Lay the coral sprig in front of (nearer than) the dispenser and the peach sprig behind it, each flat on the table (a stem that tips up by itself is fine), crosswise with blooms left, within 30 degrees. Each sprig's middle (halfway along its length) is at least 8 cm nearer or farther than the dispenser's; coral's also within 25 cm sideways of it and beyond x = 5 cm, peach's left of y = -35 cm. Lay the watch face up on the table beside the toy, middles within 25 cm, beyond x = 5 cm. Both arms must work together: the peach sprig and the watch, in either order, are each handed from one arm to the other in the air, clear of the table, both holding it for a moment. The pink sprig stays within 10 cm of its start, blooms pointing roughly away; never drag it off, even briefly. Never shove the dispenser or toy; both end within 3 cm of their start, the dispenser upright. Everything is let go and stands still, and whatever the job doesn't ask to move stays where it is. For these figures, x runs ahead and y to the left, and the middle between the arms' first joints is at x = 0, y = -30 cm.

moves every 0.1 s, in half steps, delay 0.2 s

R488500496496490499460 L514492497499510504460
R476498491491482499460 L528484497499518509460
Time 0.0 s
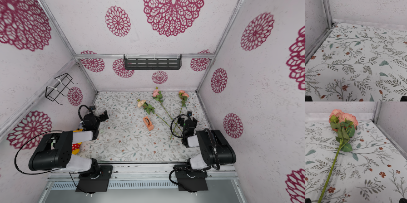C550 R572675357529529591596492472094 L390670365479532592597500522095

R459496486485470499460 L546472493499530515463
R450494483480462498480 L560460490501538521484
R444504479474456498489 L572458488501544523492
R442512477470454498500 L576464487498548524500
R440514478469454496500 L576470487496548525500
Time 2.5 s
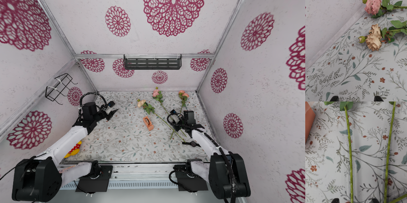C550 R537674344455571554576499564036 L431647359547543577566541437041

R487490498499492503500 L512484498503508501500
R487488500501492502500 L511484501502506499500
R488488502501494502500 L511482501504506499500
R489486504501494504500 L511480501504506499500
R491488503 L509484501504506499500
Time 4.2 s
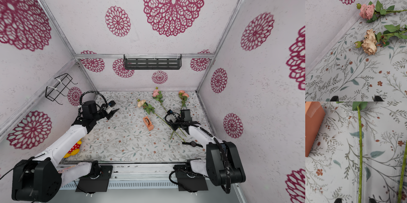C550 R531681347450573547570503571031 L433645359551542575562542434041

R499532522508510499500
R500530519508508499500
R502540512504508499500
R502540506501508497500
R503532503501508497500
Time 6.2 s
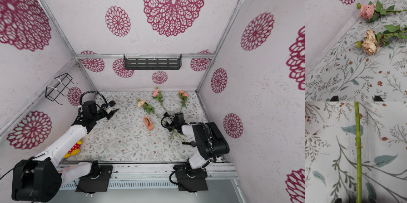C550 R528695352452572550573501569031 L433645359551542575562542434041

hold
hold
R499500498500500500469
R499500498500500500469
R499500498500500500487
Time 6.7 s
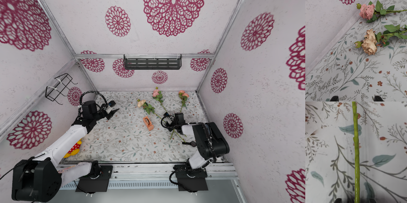C550 R528695352452572551573500568013 L433645359551542575562542434041

hold
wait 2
R496476499504498505499 L511498501500508506500
R492454501507498508499 L519496500500518513500
R487424500513496513499 L531492498500530519500
R484400501516494518499 L537490496499538523500
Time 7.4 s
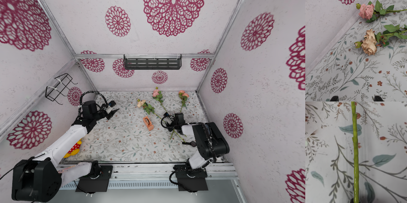C550 R529694352452572551573500568001 L434645359551543574560544433041

R484416501514494516499 L533498491498532518500
R478420499510492518499 L535502486496536518500
R472420499510492516499 L537506483492538522500
R475426502509492514499 L532504487493534517500
R461410509511488513499 L535502484494536519500
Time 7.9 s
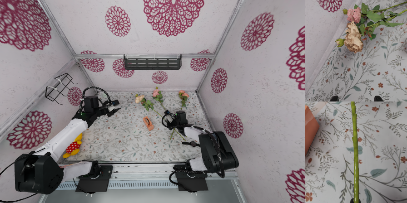C550 R526682351447564555572500569001 L440642360558550564540552424041

R447406511511484513499 L538506481492540520500
R450420508508484512499 L532506483492534515500
R441424505507482508499 L534506482493536517500
R434430503504480505499 L535508478492538520500
R442438503503482503499 L530504482492532515500
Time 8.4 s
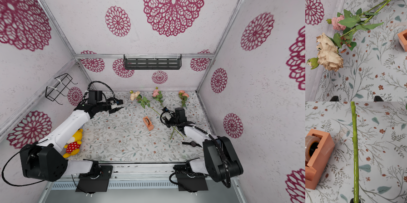C550 R519671352441560554567500574001 L446640360563557552517555419041

R437444506501482502499 L531504479491534518500
R432456504497480499499 L532508475490538520500
R442468503496482499499 L529506480491532516500
R440466503497482497499 L527510478491532516500
R446468503497484497499 L521514476489530516500
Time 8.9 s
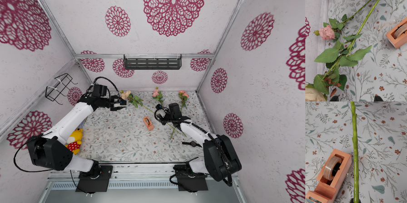C550 R505663352434560545556500583001 L452637360565565539493557418041

R445466506499484496499 L523508480489530518500
R460470505501488497499 L516512480490522514500
R470474506501490497499 L509514478489518512500
R475478506501490497499 L506516479487516513500
R469476508501490497499 L508514487489514512500
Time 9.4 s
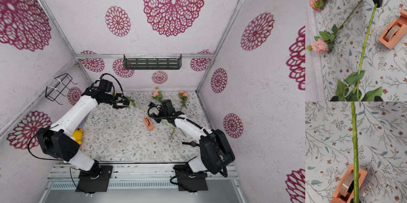C550 R496660351432562538550502587001 L457636359565571529475555420041

R471474508504490499499 L508514487491514510500
R475474508504490499499 L505516484489512510500
R480474509504492499499 L502514487490510508500
R480474509504492499499 L503512489490510508500
R477474508504492499499 L504514488490508508500
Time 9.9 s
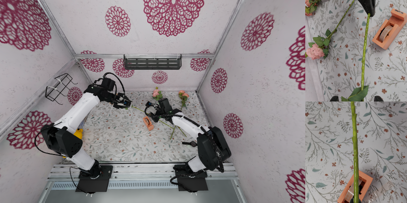C550 R492659351431564534546502589001 L459636359563574523466553423041

R479476507504492501499 L503512489490508508500
R485480507504494501499 L500514487489504506500
R492482509504496501499 L498514488491502503500
R494480508506496500499 L496516489491500503500
R492480509507496502499 L497514491491500503500
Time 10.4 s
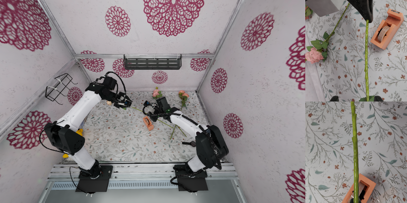C550 R489658351431565531544503590001 L460636358562576520461552424041

R493478511507496502499 L497514491491500503500
R494480508505496503499 L499514492492500503500
R496488506 L501510496494500502500
L499504498
hold
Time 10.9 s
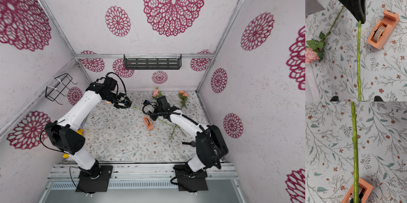C550 R489655353430564533543500590001 L460637357561577518461549422041

hold
hold
L501496502
hold
hold
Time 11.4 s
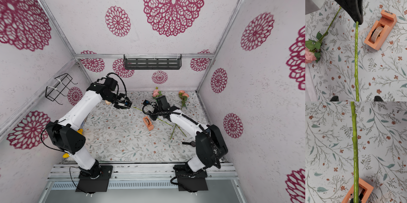C550 R488656352430564532542501591001 L460638357561578517460548422041

hold
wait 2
L511516507501500497494
L521534512499500496494
L534554518498498494500
L537566517496496493500
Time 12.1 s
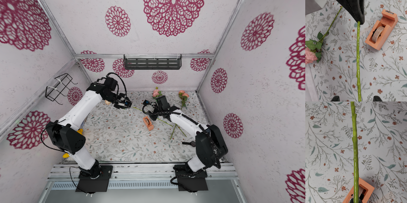C550 R488656352430564531541501591001 L460638358561577518460549423035

L536562520496496493500
L525542519497496492500
L521530518499496492500
L519528513497496492500
L520532508496498493500
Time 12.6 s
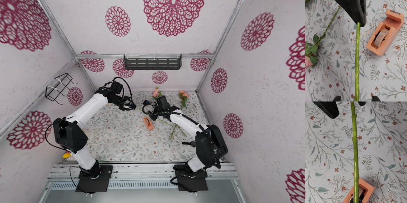C550 R488656352430564531541501591001 L465648360562576518462549422035

L521532506494498496500
L518528502494498496500
L515526501494498496500
L513526500494498496500
L511526501494498496500
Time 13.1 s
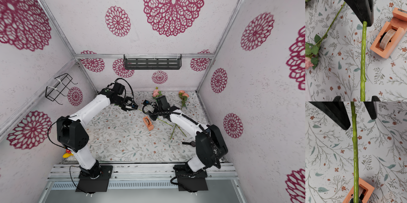C550 R488656352430564531541501591001 L468651362563575518463550422035

L512528498494498496500
L512526498494498496500
L509522497494500496500
L508518497494500496500
L505516496495500497500
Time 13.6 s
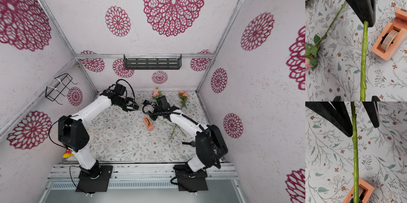C550 R488656352430564531541501591001 L469653363564575519464550421035

L505514496493500498500
L504514494493500498465
L504514494493500498465
L504510494495500497485
L506504498
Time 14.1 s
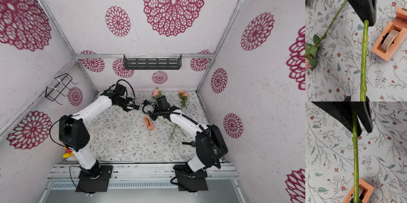C550 R489656353430564532542501591001 L469654363563575518464549421002

L504504499
hold
hold
hold
R498496501
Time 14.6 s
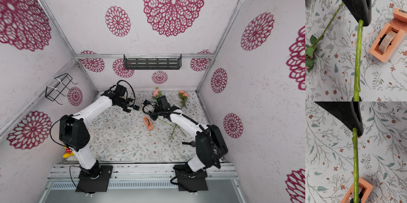C550 R489656352431565531542501591001 L470655362564575517464548420001

R498496501
R498496501
R498496501
R498496501
R498496501
R497496499
R497496499
R497496499
R497496499
R497496499
R498498501503500501529
R497498499503500501529
R499500498500500500520
R509510495496502495500 L496502495
R511514496496504493500 L494502496
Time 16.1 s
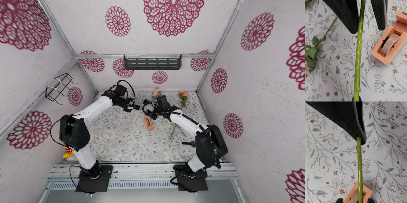C550 R487654353428561532540500591029 L471655363566573517466549420001

R511514496496504493500 L494502496
R526488489496504493500 L494502496
R537460485496504493500 L494502496
R535454486498504494500 L495502497
R551454483499500490540 L489508506501498502500
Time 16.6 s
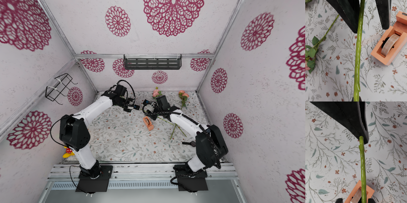C550 R489654351429564530540502591029 L471655362566574517466549420001

R568470477497498484540 L484514514501496502500
R583484466495496479523 L480520522500494500500
R589496457492494475500 L476526529502492499500
R587502452492492475500 L470534537502488499500
R587510452491490473500 L466536543501488497500
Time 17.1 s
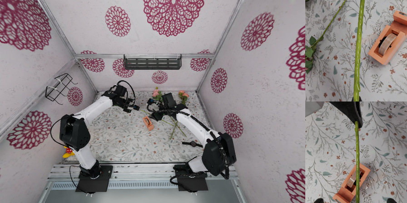C550 R501648346435570530541500591069 L470657363565574516466548419001

R563510462493492479500 L476524535504490499500
R563514462492490477500 L477522537505490496500
R571516459492490475500 L477522537505490496500
R587518456492492471500 L472526541503488497500
R568512464494494477500 L476522535501490497500
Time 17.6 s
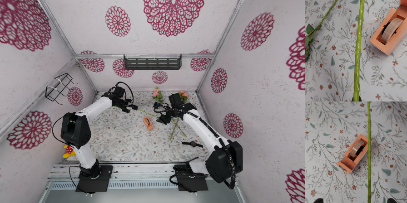C550 R513650340443578524537499593069 L465662367564574519470548418001

R567516461494492475500 L475524534501490496500
R574526456490492472500 L476524535503490495500
R590534453489492468500 L473530539503488495500
R570528457489494474500 L477524533501490496500
R571534453486492471500 L479524530501490496500
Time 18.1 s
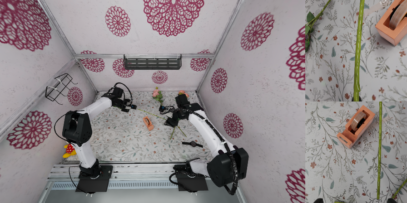C550 R526652334453586521534495594069 L461667372563574523474548416001

R574540450485490469500 L479524532500490494500
R589546445484492465500 L476530535502488493500
R568536452484492472500 L479526530500490494500
R568536452486490471500 L480528528500490494500
R572538451485490467500 L482528529502492493500
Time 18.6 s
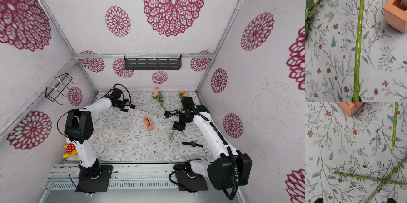C550 R539657328466593516531495595069 L457673376562574525478548415001

R585546446482492464500 L479532532502490493500
R590548442481490462500 L479542530500490494500
R590550442480490460500 L480546530500490494500
R586546442481488462500 L484544527500492494500
R587544444483488461500 L485544524502492493500
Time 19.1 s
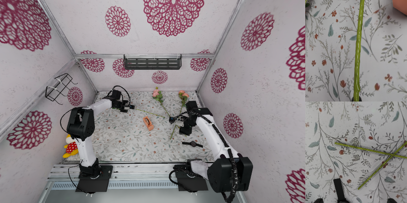C550 R552664322483598510526494596069 L454680380562574528481548414001

R587544445483488461500 L486544522502494493500
R582542449483488461500 L487542519502494493500
R561530461486490471500 L491530518502496493500
R554524467487492475500 L493524517502496493500
R549520471488494477500 L492518515504496492500
